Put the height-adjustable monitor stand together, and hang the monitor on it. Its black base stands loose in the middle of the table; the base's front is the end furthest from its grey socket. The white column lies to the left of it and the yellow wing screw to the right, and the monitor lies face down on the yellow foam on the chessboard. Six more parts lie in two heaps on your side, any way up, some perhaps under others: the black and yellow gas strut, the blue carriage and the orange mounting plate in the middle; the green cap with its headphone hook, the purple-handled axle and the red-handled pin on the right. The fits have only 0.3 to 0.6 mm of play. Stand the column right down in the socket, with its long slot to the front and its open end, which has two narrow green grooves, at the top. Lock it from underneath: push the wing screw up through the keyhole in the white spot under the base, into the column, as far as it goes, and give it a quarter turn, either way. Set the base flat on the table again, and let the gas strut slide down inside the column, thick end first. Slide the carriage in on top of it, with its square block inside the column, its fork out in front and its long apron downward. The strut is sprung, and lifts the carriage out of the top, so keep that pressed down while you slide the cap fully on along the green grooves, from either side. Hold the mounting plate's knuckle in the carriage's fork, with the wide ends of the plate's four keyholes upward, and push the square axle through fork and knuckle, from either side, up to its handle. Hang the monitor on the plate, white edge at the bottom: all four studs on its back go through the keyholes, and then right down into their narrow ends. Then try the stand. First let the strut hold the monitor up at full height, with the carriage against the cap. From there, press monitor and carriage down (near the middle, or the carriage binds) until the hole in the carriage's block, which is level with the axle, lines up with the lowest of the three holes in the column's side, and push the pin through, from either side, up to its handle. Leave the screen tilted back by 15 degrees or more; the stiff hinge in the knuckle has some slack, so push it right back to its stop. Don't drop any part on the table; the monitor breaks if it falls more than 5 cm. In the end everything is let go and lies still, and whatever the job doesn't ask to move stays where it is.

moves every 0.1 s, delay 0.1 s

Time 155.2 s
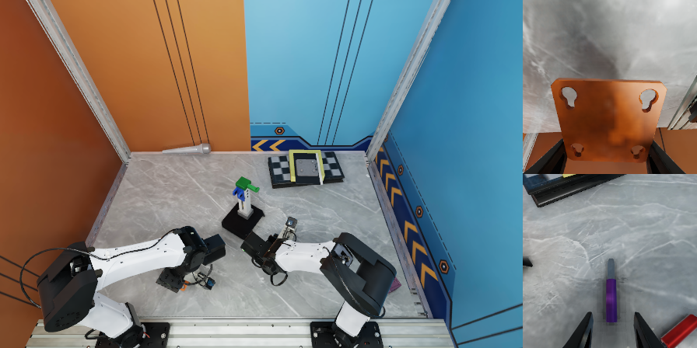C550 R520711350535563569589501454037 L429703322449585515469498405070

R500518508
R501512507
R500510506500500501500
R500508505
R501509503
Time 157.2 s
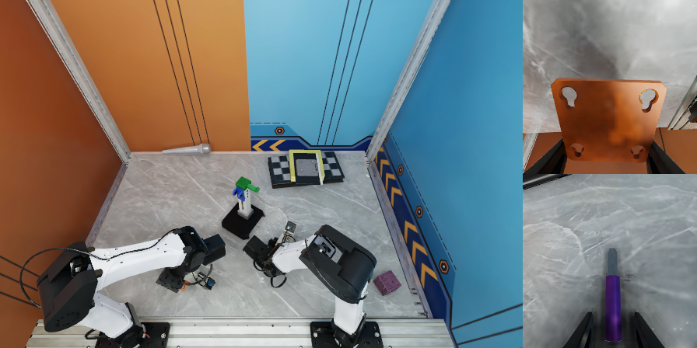C550 R521722352536563569589501454037 L429703322449585515469498405070

R499500500499500501468
R499500500499500501485
R499500500499500501492
R499500500499500501492
R499500500499500501492
hold
R498500500
R498500500
R498500500
R498500500
R498500500
R498500500
R498500500
R498500500
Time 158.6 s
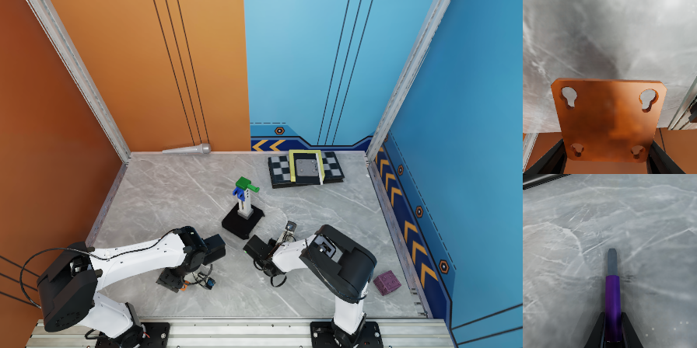C550 R521722353536563569588501453014 L429703322449585515469498405070

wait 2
R499488499499498499490 L506498505502498493490
R499476498498497497490 L511496509505495485490
R494469501499489498490 L516493514507493478490
R491465506502482498490 L520493515507492475490
R492469506503477497490 L523495515507492475490
R494475504502475495490 L525496516506493474490
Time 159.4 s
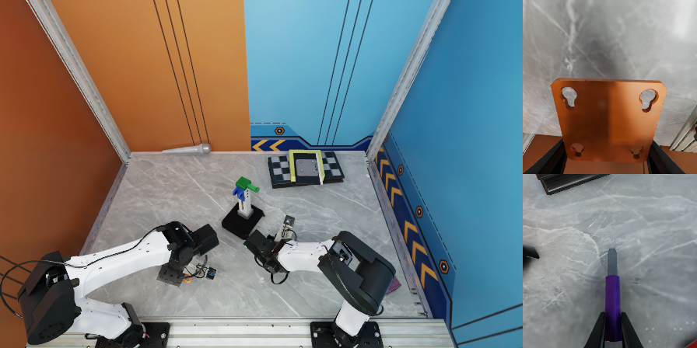C550 R518714353527566570592503461014 L431701325463591519476510403070

R493477504502474495490 L526496516507493473490
R491477505503473496490 L525495517507492473490
R490476505503472497490 L527494517507493472490
R490476505504472497490 L528493518508493472490
R489476504504472498490 L529491519508492471490
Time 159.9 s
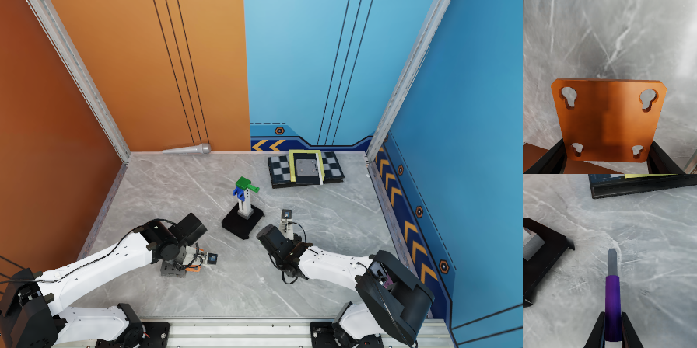C550 R515706352505567574600502492014 L436698330487596525491524403070

R488477503504472498490 L530489520509492470490
R487477503503472498490 L531488522509491469490
R487477503503472499490 L531487522510491469490
R486477502503471499490 L532485523510491469490
R485474502504471500490 L532483524511492468490
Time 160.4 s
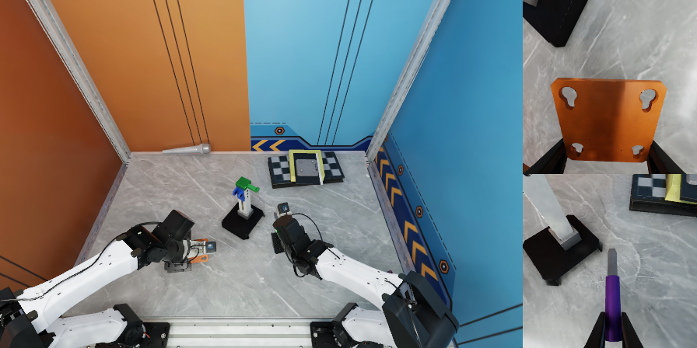C550 R513697352478568570596502528014 L442696335514593534512533406070

R483469503505470501490 L532480526511492468490
R482467503505470502490 L532478526512492467490
R483466502505471502490 L532476527512492467490
R483468500505470502490 L532474527513492466490
R484469498504470502490 L531471528513491466490
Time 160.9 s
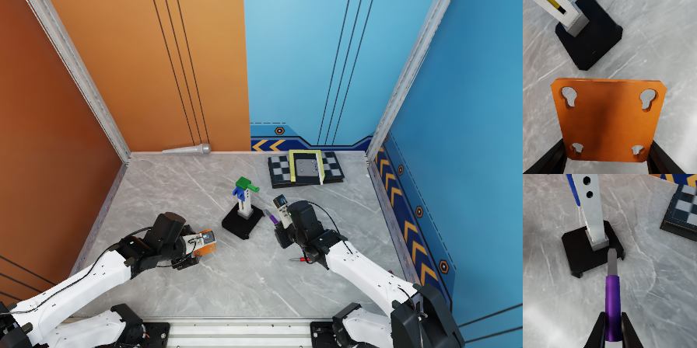C550 R511689352456567560582503557014 L448695340535582545532535412070

R484471497504469502490 L531468529514491466490
R485473502504472501490 L531466529515492466490
R487476506504475501490 L530464528516492465490
R484483512503485501490 L529462528516492465490
R480488516503493501490 L529459528517492465490
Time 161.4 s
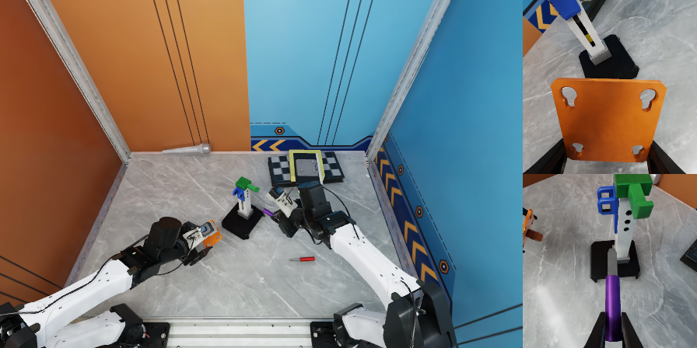C550 R508679354439565546562503578014 L453694345549566557551531420070

R484494512503497500490 L528458528517492465490
R489496507503498500490 L527458527517492465490
R494495506504499501490 L525457525518492465490
R495494506504500501490 L523454525519491464490
R495494506504500501490 L521452524519490464490
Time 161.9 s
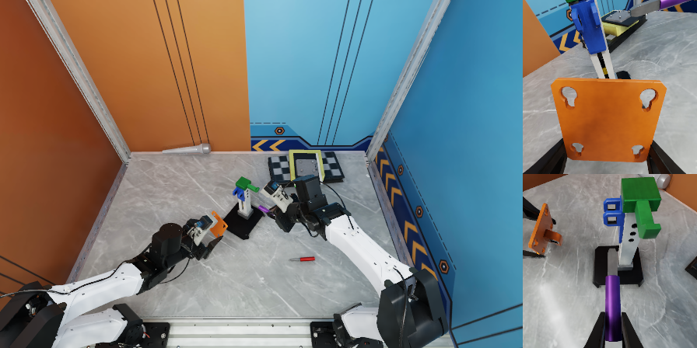C550 R504677356436565542557504582014 L460692353559541570569519430070

R495494506504500501490 L519450524519490464490
R496494507504500501490 L518452522519490465490
R497495507503500500490 L515456519518491467490
R499497506 L510459514515493472490
R499499503 L507460512513495478490
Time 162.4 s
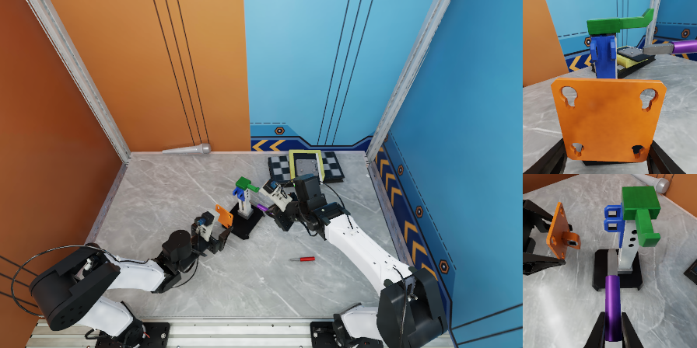C550 R503676357435563542556502582014 L467690359558518579580505440070

L506461511512497483490
L508468511510499488490
L510474512508500491490
L510477511507500492490
L509480511506500493490
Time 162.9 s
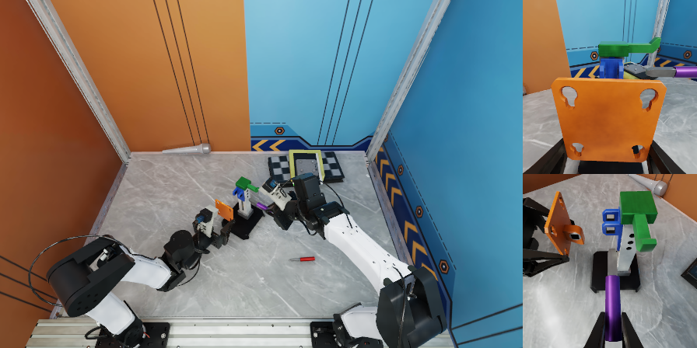C550 R503676358436563543557501582014 L468686362557509582582501443070

L507481509506500493490
L506481507506501493490
L505482505505501493490
L505482504505501493490
L506481503506501493490
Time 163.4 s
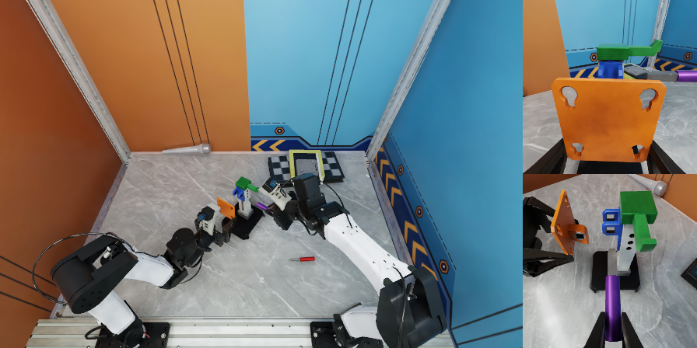C550 R503676358436563543557501582014 L470686364557508582582501443070

L506481503506501494490
L505483503505501494490
L503486502504501495490
L501491501503501497490
L501495500
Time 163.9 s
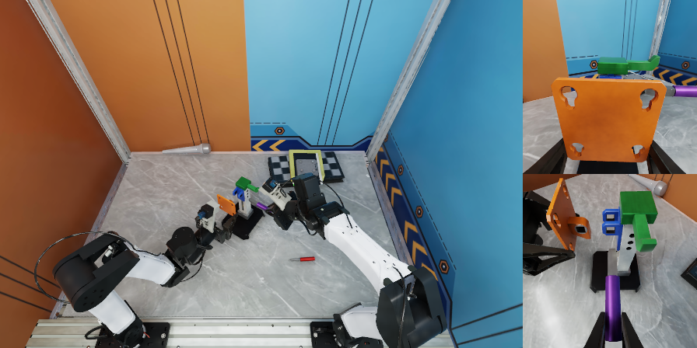C550 R503676358436563543557501582014 L471682365557502582582499443070

L501498499
hold
hold
hold
hold
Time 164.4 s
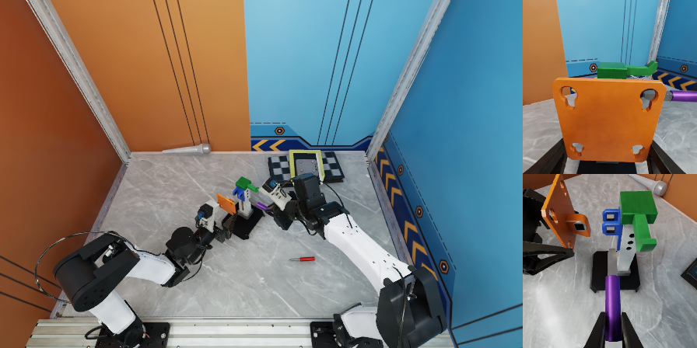C550 R503676358436563543557501582014 L471681365557501582582499443070

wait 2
L502501502500499500490
L504500505
L503500505
L502501507
L501503507
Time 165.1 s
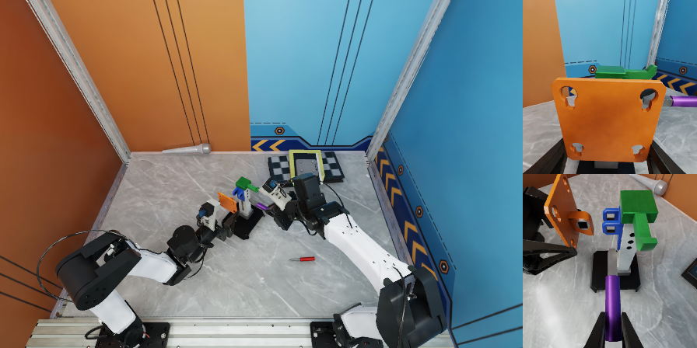C550 R503676358436563543557501582014 L472680366558499582582499442070

L502504508
L501505505
L500506503
L499507502
L499507502
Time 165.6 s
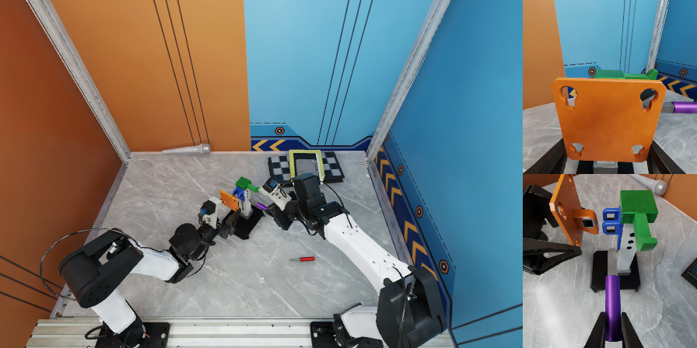C550 R503676358436563543557501582014 L473679367558498582582498442070

L499506502
L499506501
L499504501
L499504501
L499503501
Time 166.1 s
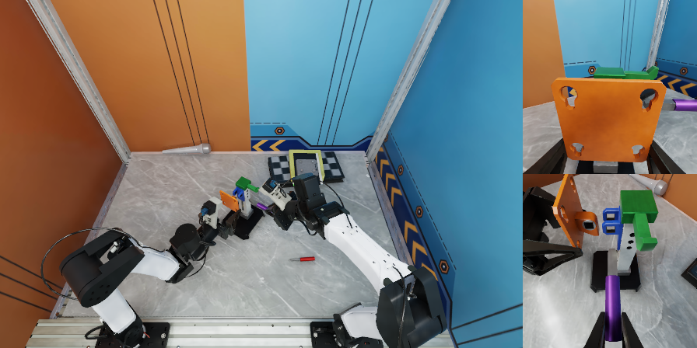C550 R503676358436563543557501582014 L473680367558499582582498442070

L499502501
hold
hold
hold
hold
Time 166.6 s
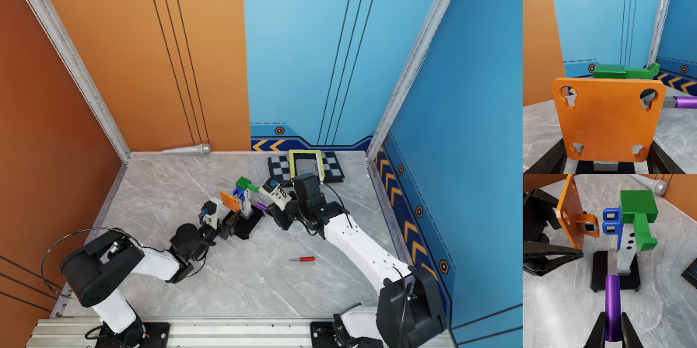C550 R503676358436563543557501582014 L473681367557501582582499443070

L500499503
L501499506
L502500505
L502501506
L503502506
L502501505
L503501505500499500490
